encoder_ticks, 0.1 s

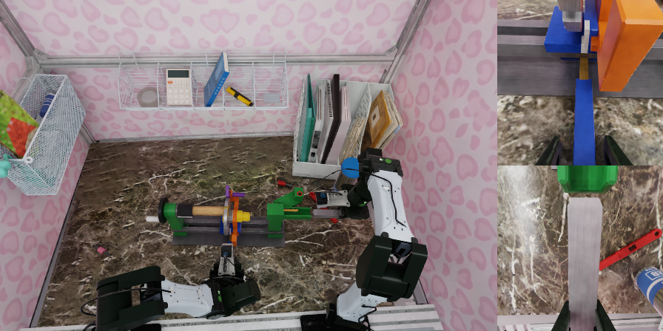R joints -16 96 87 -83 -11 -101, 289 -351 159, 1 20 -98, 100 -7 0, 20. L joints -78 108 45 -2 -54 -61, 207 2 21, 84 -7 -54, -7 -100 1, 38. Camera -88 -45 979, 57 -3 -82, -5 -100 0
1871,3138,3038,1107,1924,897,20,1165,3279,2563,2025,1433,1349,38

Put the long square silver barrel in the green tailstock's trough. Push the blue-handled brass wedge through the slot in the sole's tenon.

1871,3142,3039,1106,1923,899,0,1165,3279,2563,2024,1433,1349,38
